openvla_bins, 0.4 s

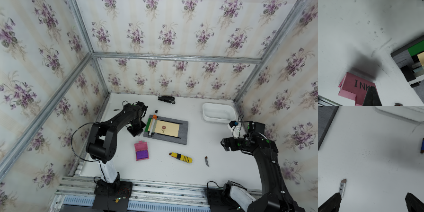R 405 207 783, -10 19 98, 98 -14 13, 88. L -133 186 888, 3 69 72, 73 -51 46, 0. Camera 889, 1 -65 -76

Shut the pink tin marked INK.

128 128 128 128 128 128 239 133 132 126 129 132 138 0
